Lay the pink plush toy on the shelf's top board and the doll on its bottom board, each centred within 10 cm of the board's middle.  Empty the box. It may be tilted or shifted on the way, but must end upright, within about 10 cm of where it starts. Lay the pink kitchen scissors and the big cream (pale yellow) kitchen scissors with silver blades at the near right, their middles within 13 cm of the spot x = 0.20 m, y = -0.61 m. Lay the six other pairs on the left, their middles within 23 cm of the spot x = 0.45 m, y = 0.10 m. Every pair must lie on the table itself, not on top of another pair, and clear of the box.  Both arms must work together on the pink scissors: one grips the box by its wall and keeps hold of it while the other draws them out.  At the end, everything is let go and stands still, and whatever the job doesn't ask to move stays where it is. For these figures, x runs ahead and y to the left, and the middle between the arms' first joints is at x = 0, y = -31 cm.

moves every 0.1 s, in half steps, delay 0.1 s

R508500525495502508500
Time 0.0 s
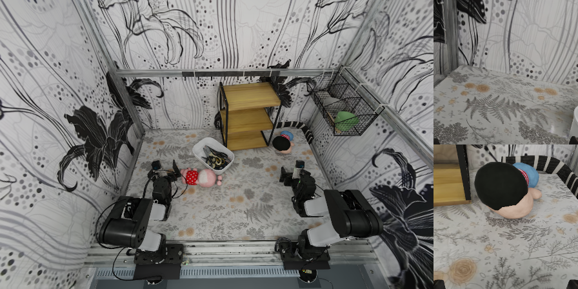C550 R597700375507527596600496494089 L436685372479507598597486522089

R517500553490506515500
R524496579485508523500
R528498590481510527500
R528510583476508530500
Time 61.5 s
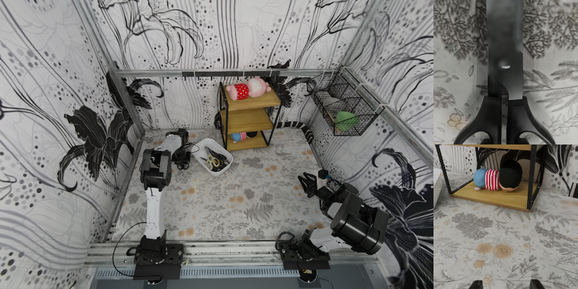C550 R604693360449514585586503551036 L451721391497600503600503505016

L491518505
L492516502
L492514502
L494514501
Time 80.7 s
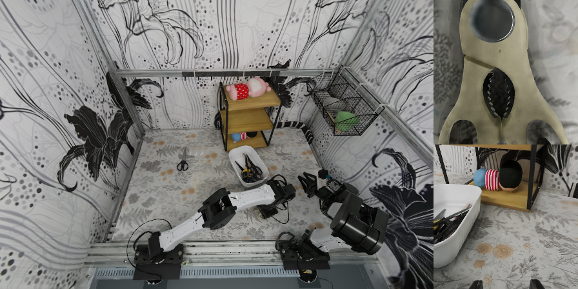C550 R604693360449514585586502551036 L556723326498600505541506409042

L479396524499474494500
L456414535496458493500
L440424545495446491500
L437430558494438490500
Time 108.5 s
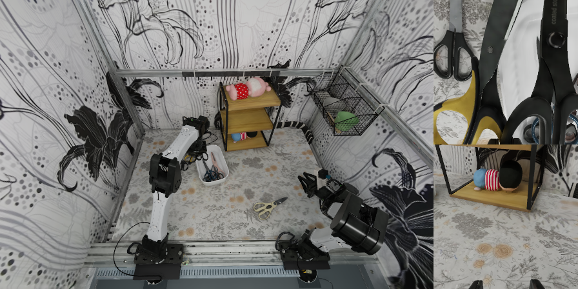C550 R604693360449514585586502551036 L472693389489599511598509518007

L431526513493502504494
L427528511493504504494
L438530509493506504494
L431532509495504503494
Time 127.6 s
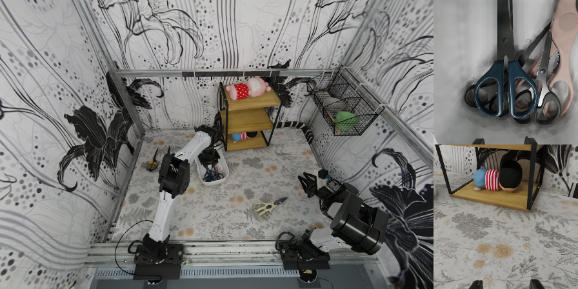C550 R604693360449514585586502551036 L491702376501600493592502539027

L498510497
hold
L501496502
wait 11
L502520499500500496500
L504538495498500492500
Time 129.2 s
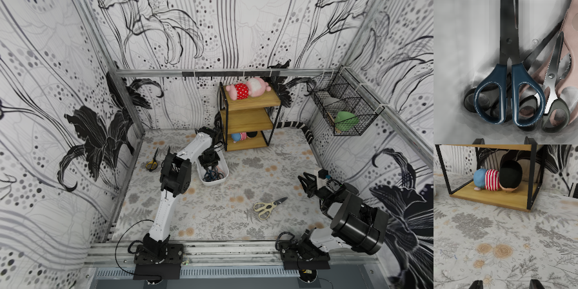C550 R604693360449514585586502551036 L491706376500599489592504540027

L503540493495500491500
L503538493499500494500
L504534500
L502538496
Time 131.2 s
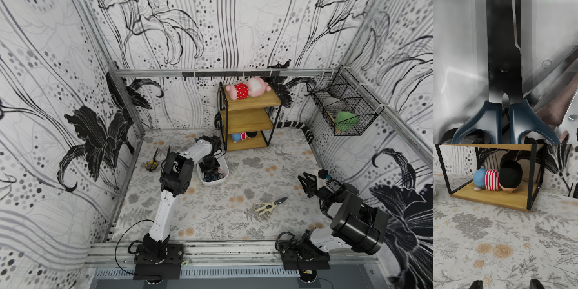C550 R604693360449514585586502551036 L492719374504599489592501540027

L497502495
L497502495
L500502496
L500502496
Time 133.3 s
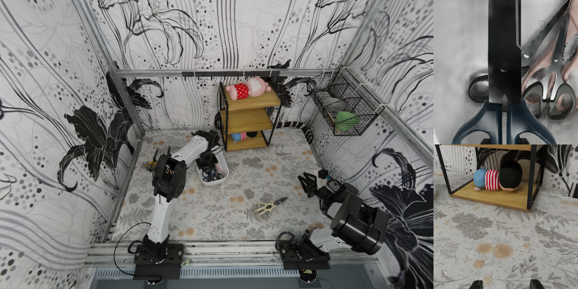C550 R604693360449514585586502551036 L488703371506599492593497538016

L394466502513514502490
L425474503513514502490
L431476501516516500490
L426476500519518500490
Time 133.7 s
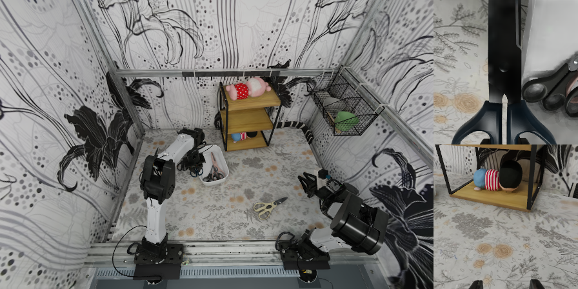C550 R604693360449514585586502551036 L474701369505599490593498536016

L414476495519518500490
L429474510522514501490
L429480510523514500490
L429488502523516500490
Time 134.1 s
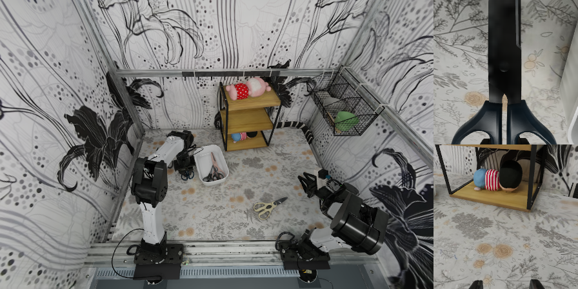C550 R604693360449514585586502551036 L463702365505599488595499531016

L417492493522516501490
L430486504523514500490
L431488509524514502490
L429494505524516502490
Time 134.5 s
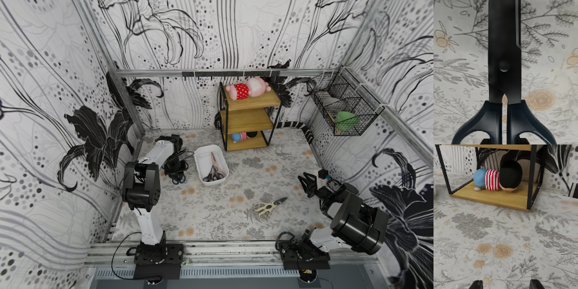C550 R604693360449514585586502551036 L452703360505599488596498527016

L418500495523516503490
L429496502523512503490
L429496505524514505490
L428498503524516505490
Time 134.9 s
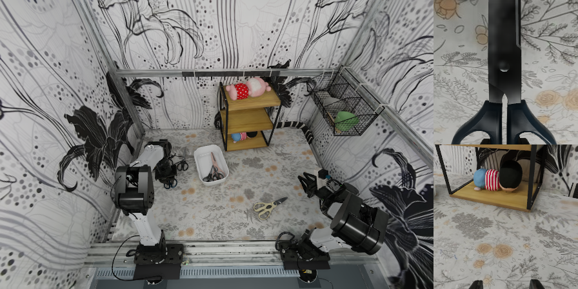C550 R604693360449514585586502551036 L442706355506599488597497524016

L416502496522518506490
L427498502520514507490
L426498504521516508490
L422500502521518508490
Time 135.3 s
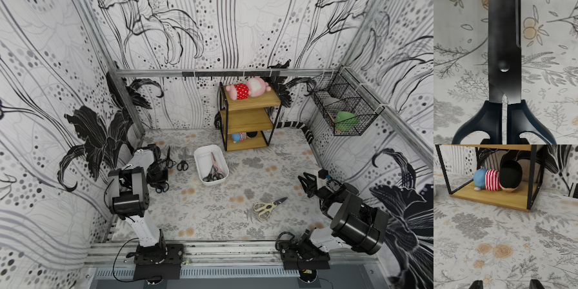C550 R604693360449514585586502551036 L431709350506599488598496520016

L413502494521518508490
L423498499521514508490
L424498501522516510490
L421502500522520510490
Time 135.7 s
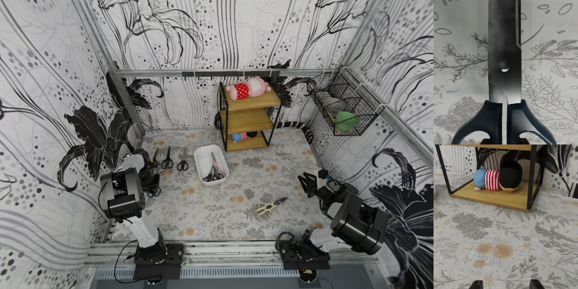C550 R604693360449514585586502551036 L421712346506599489599496516016

L415504497521520511490
L421502500521516511490
L439510506519516512490
L455520510518514510490
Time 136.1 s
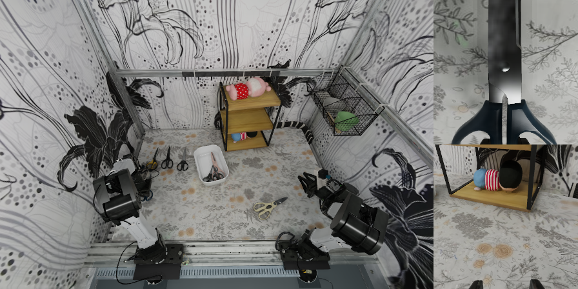C550 R604693360449514585586502551036 L411715342505599491599496511016

L463524513515512510490
L463522515515508510490
L464522517513506511490
L467520515512504509490
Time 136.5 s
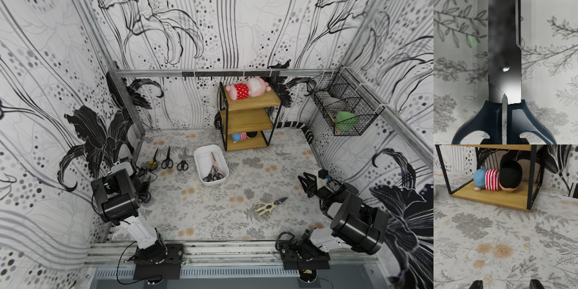C550 R604693360449514585586502551036 L408718341504600492600496506016

L469518514512504509490
L470516513512504509490
L470514513512504509490
L472514512511504510490
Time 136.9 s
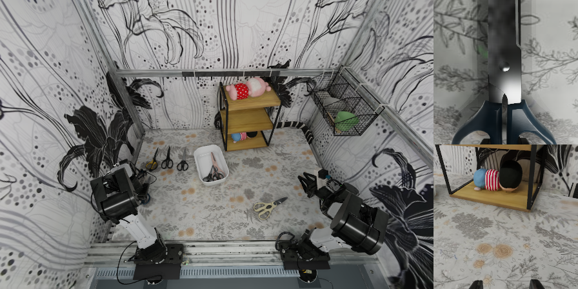C550 R604693360449514585586502551036 L407721340504600493600496505016

L473510514511502510490
L476504514510502508490
L479502512510500508490
L479502512509500507490
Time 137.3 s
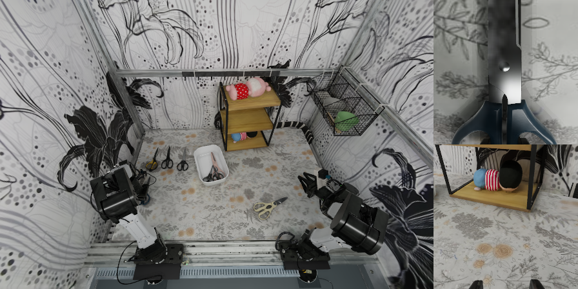C550 R604693360449514585586502551036 L406723341503600494600497504016

L481500511509500507490
L481500511509500507490
L483500510509500507490
L489498509506502506490
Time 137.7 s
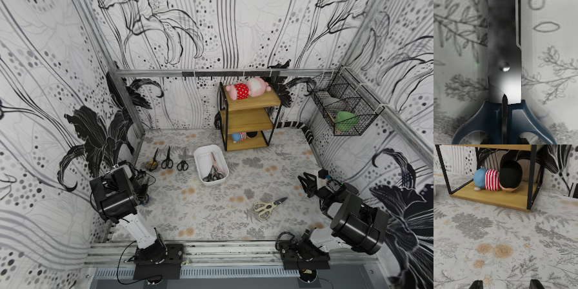C550 R604693360449514585586502551036 L404723341502600495600498504016

L492498507
L496496505
L498496504
L499496503
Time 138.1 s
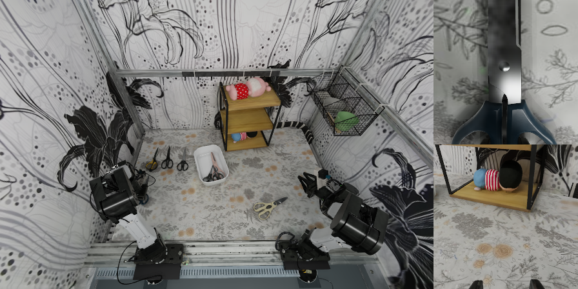C550 R604693360449514585586502551036 L404723341501600496600499504016

L501496502
L500496500
L500496500502500499514
L500496500502500499512
L500496500502500499510
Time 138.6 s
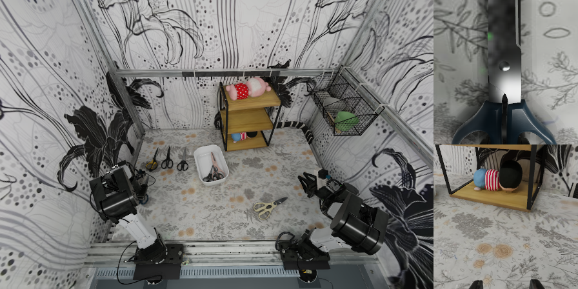C550 R604693360449514585586502551036 L403723342500600497600500503022

L503496501
hold
hold
L504472500
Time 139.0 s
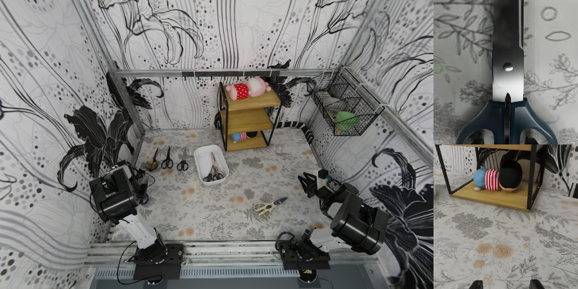C550 R604693360449514585586502551036 L403723342500600498600500503027

L504446500
L539424514499494498500
L570412533499492498500
L593434535495488496500
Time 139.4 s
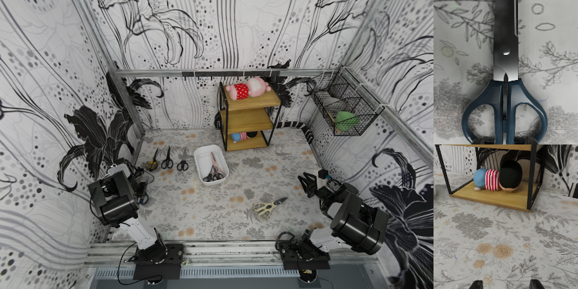C550 R604693360449514585586502551036 L404716343499600499600501504027

L603458529491486493500
L595476518490480494500
L567484511491482496500
L567482519495482499500
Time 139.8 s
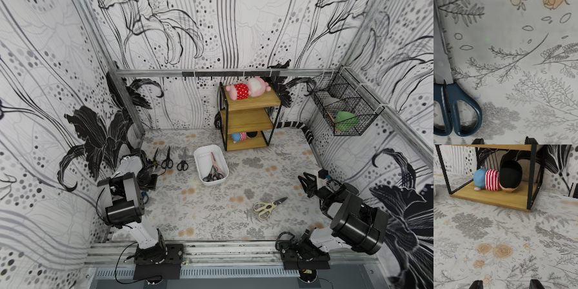C550 R604693360449514585586502551036 L420709348500600497600500505027

L571480525496482498500
L583480530497482499500
L569484526497486499500
L567488523496484498500
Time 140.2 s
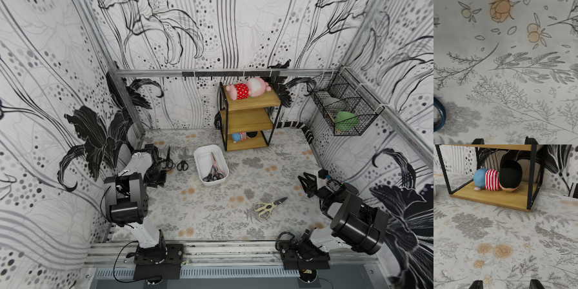C550 R604693360449514585586502551036 L431706352501600497600500509027

L570488524495482499500
L580488529493484500500
L568494525492486498500
L569496522492486498500
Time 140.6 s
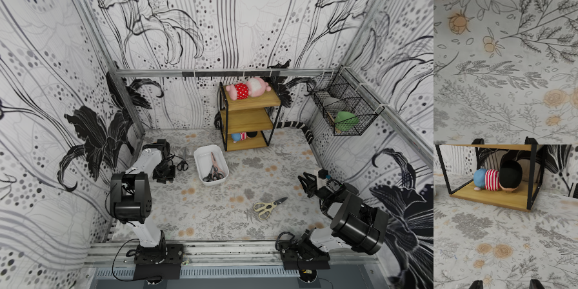C550 R604693360449514585586502551036 L442703356501600498599499513027

L570496519490484499500
L583494525491484501500
L571498521493488500500
L570502516491486501500
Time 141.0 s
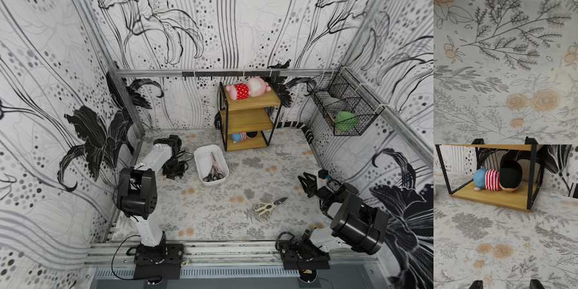C550 R604693360449514585586502551036 L453701360503600498599498516027

L570504516488484500500
L583502523489484502500
L570504516491488501500
L572506511491488501500
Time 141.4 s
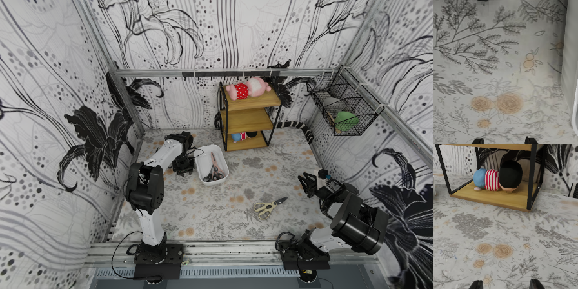C550 R604693360449514585586502551036 L465700365504600497598497520027

L572508511490486503500
L584508520490484503500
L571512514490488503500
L571512507492486502500
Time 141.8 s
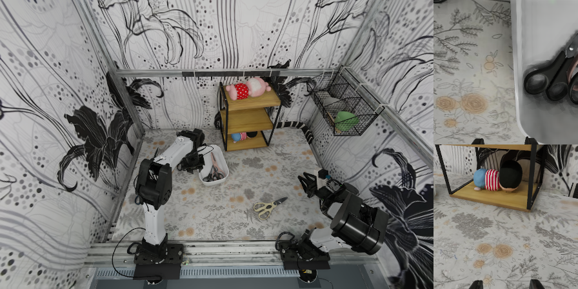C550 R604693360449514585586502551036 L476699368505600497597496524027

L570512505493484504500
L578512510495484503500
L571516509495486503500
L558526503493488504500
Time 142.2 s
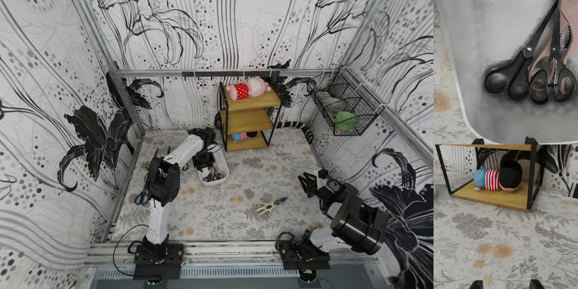C550 R604693360449514585586502551036 L488698370506600498596495528027

L544532500493486504500
L538536501493488504500
L535536500496490505500
L535532505498492504500
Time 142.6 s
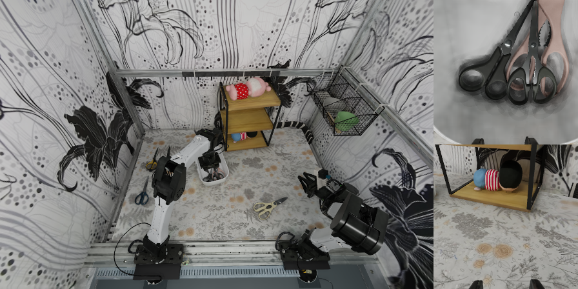C550 R604693360449514585586502551036 L494700370506600496594495532027

L532528507499494503500
L528526509
L526526508
L527528507499496503500
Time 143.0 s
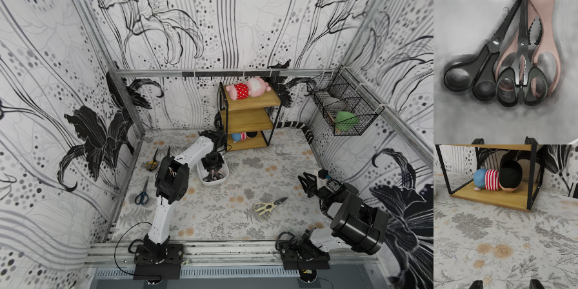C550 R604693360449514585586502551036 L498702370506600497594495534027

L527528507
L524526505
L517522506
L512520505
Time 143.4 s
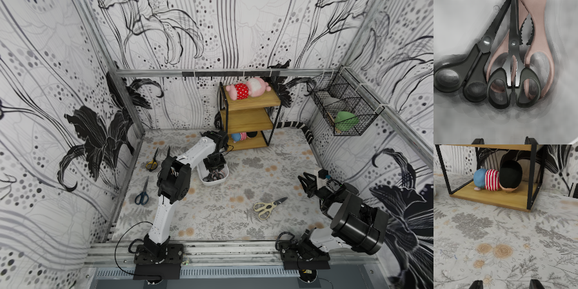C550 R604693360449514585586502551036 L500703371507600497594495535027

L510520506
L510520506
L510520506
L508518502
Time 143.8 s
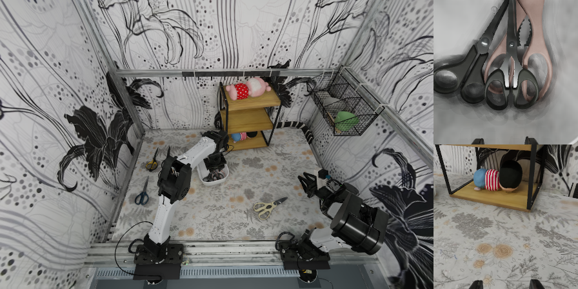C550 R604693360449514585586502551036 L500704371507600497593495535027

L504512500
hold
hold
L498498504
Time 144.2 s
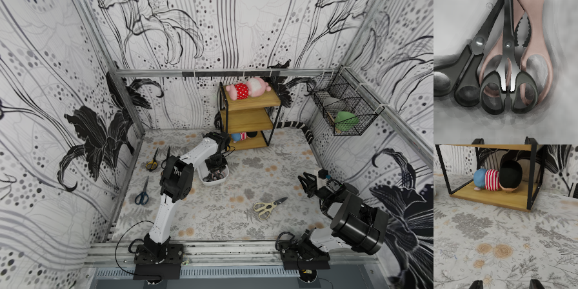C550 R604693360449514585586502551036 L502706371506600496593496536027

hold
hold
hold
hold
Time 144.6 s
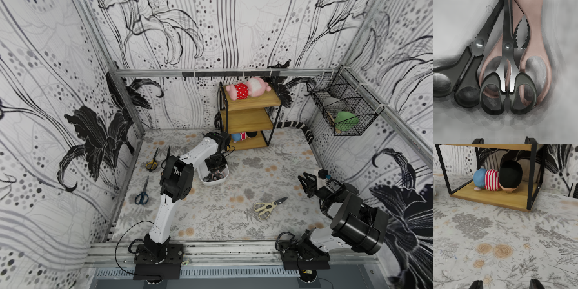C550 R604693360449514585586502551036 L502705371505600496593496536027

L503524498
L505544497497504502500
L506550494498504504500
L503556489496504505500
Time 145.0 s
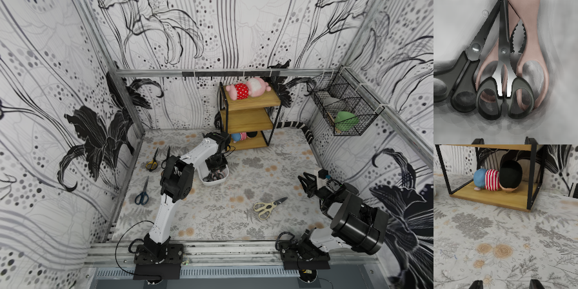C550 R604693360449514585586502551036 L502706372506600497593495536027

L500550488
L500542493
L500538496
L499536494
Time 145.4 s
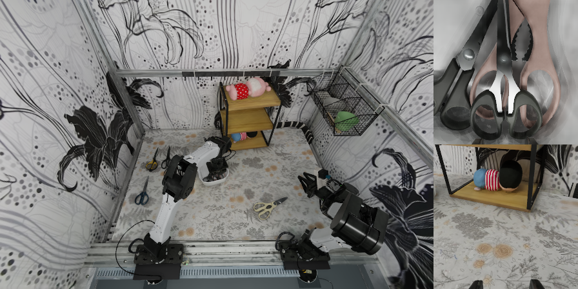C550 R604693360449514585586502551036 L503714371504600496594497535027

L499534491
L499532491
L499530491
L498530489
